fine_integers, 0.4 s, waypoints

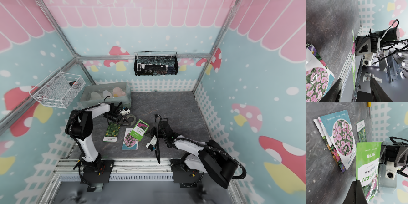R 191 -25 103, 17 89 -42, 23 38 90, 0. L 255 107 142, -31 -91 -26, -12 -23 97, 44. Camera -53 -77 797, 62 0 -78, -1 -100 0
19117,-2524,10327,4470,25874,16819,0,25550,10653,14180,18058,-3330,-2054,4444

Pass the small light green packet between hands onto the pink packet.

19109,-2504,10367,4446,25864,16845,0,23969,5780,11991,18032,-3293,-2097,4538
